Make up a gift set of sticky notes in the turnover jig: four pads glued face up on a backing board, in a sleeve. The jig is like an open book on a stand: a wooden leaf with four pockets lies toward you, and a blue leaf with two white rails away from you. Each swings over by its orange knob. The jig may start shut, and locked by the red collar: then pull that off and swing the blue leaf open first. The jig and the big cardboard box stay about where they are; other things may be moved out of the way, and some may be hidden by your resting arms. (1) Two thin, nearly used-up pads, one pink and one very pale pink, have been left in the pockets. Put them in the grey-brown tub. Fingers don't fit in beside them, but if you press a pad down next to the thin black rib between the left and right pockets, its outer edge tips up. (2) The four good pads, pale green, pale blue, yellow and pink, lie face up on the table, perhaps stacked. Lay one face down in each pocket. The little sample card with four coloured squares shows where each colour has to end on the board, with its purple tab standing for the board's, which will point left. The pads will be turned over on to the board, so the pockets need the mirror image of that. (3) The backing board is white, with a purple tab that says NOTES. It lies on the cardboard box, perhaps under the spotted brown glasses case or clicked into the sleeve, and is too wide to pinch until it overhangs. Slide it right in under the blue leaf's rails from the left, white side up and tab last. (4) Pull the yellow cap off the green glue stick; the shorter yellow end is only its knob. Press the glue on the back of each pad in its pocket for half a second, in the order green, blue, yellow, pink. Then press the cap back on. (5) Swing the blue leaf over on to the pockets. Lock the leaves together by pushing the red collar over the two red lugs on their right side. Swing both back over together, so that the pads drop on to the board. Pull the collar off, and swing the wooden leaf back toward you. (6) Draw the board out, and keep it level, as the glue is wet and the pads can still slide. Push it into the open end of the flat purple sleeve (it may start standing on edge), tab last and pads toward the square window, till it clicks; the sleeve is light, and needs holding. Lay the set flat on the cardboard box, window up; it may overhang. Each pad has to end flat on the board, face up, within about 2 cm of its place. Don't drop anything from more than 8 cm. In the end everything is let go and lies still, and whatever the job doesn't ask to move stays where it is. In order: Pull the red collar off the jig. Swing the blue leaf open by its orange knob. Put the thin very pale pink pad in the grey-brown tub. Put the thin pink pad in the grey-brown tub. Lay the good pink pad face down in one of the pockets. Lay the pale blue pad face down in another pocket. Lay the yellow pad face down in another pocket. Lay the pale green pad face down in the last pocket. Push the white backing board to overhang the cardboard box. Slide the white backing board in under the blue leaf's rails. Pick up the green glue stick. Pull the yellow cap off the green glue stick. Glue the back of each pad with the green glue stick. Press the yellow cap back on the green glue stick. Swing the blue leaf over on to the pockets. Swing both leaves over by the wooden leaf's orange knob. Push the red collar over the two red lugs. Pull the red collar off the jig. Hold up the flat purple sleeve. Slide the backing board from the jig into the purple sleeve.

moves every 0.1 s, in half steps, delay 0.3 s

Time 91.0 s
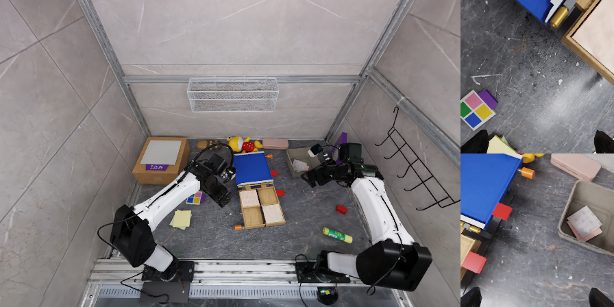C550 R585668363469577556588500548092 L485686345520596520573498432093

L364572446511430499500
L372580440511430499500
L399572448511440499500
L420562458511450502500
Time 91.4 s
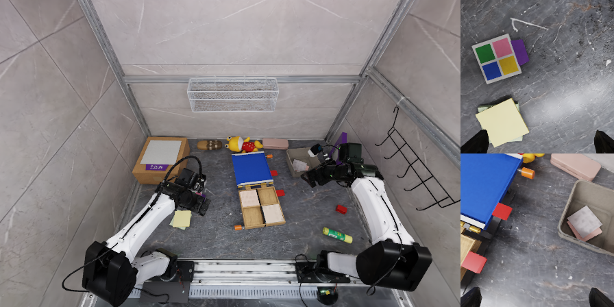C550 R585668363469577556588500548092 L460695338513595528592498462093

L453536480509468502500
L473520492507480504500
L484508500506488502500
L487506499506492502500
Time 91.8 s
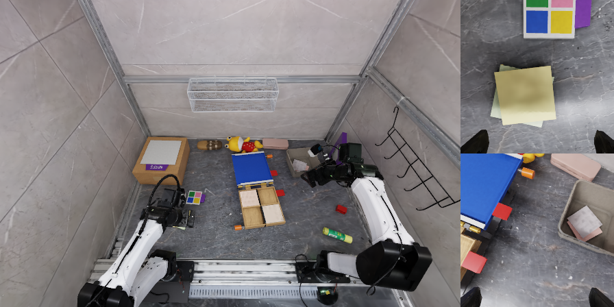C550 R585668363469577556588500548092 L445707328505594534600498490093

L487506497503494503500
L488506495503494503500
L488506495502494504500
L491506495502496504500
